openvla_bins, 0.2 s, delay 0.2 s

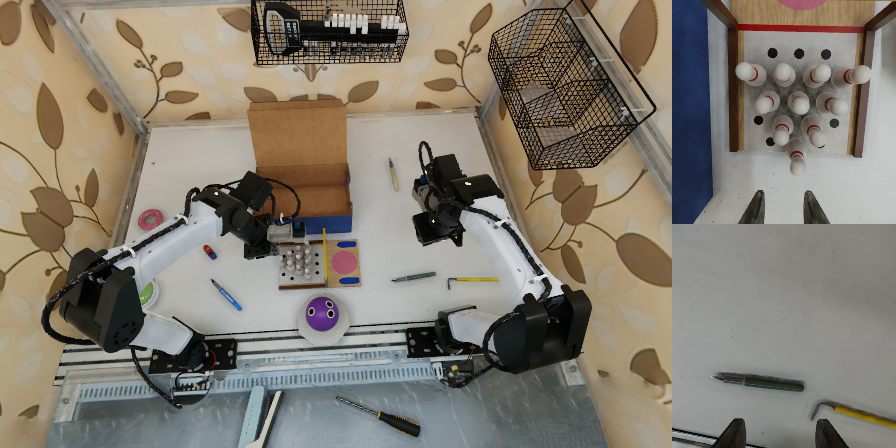R 219 26 831, -5 32 94, 95 -27 14, 40. L -151 61 866, 32 40 86, 7 89 -45, 24. Camera 889, -1 -48 -88

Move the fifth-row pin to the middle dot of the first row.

128 128 128 128 128 128 110 128 128 128 128 128 128 67
